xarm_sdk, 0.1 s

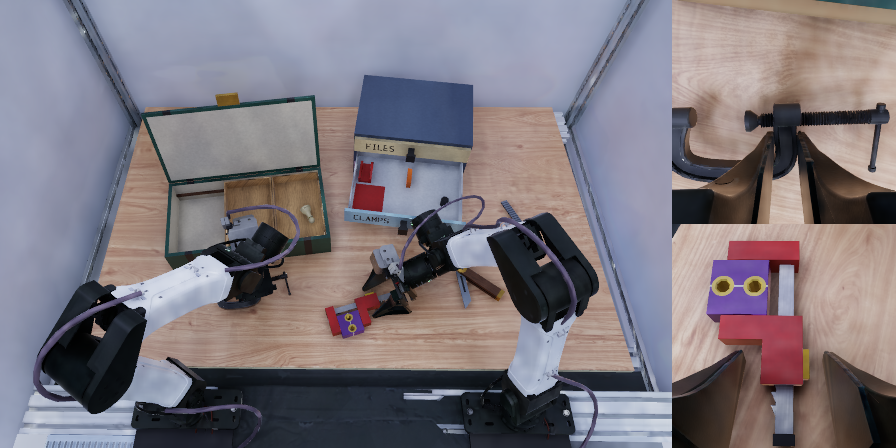R 221 -45 19, -29 87 -40, 95 31 -1, 59. L 238 199 39, 48 14 -87, 27 -96 0, 16. Camera -176 13 974, 52 2 -85, 1 -100 -1
right.set_servo_cartesian([220.8, -44.9, 19.2, -178.9, -66.6, 107.3])
right.set_gripper_position(573)
left.set_servo_cartesian([238.0, 198.8, 38.8, -179.9, -30.1, 15.9])
left.set_gripper_position(161)

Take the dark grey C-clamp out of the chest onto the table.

right.set_servo_cartesian([220.6, -44.6, 19.3, -178.7, -66.6, 107.2])
right.set_gripper_position(575)
left.set_servo_cartesian([242.8, 197.6, 42.6, -180.4, -30.9, 16.5])
left.set_gripper_position(0)
